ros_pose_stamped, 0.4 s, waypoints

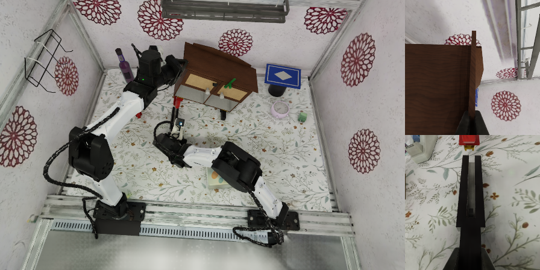R 340 131 35, 80 22 -56, 0 -93 -36, 20. L 507 74 311, 79 -55 -26, 1 -41 91, 6. Camera -122 -21 935, 46 1 -89, 5 -100 1
right_pose: {position: {x: 0.3401, y: 0.1310, z: 0.0349}, orientation: {x: -0.880, y: 0.084, z: -0.437, w: 0.165}}
right_gripper: {position: 0.0198}
left_pose: {position: {x: 0.5067, y: 0.0743, z: 0.3112}, orientation: {x: 0.753, y: 0.245, z: 0.368, w: 0.487}}
left_gripper: {position: 0.0060}

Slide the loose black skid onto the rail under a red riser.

right_pose: {position: {x: 0.3357, y: 0.1306, z: 0.0456}, orientation: {x: -0.878, y: 0.084, z: -0.438, w: 0.175}}
right_gripper: {position: 0.0061}
left_gripper: {position: 0.0000}
